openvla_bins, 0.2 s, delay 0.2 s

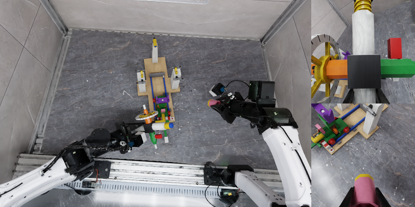R 242 3 699, -45 -15 88, 62 -76 19, 31. L -50 92 670, 82 -31 48, 26 95 17, 26. Camera 829, 1 -34 -94

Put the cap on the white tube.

128 129 128 128 128 128 45 128 128 128 128 128 128 32
